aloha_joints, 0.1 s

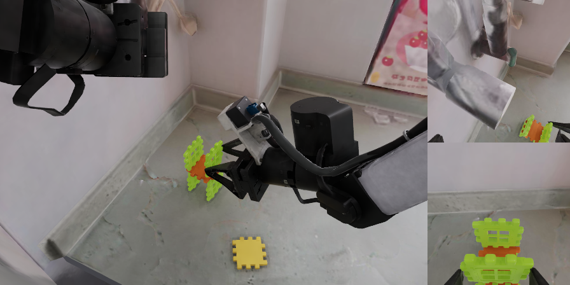R joints 33 94 27 43 -26 -11, 289 51 102, 44 82 -36, 88 -47 1, 54. L joints -24 53 65 -48 -19 -12, 274 170 314, 84 -1 -55, -2 -100 -1, 92. Camera -67 40 494, 71 4 -70, 4 -100 -2
[-0.421, 0.921, 1.131, -0.837, -0.328, -0.208, 1.00, 0.581, 1.634, 0.469, 0.751, -0.449, -0.196, 0.59]

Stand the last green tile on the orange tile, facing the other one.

[-0.421, 0.921, 1.131, -0.837, -0.328, -0.208, 1.00, 0.586, 1.645, 0.456, 0.803, -0.430, -0.162, 0.53]
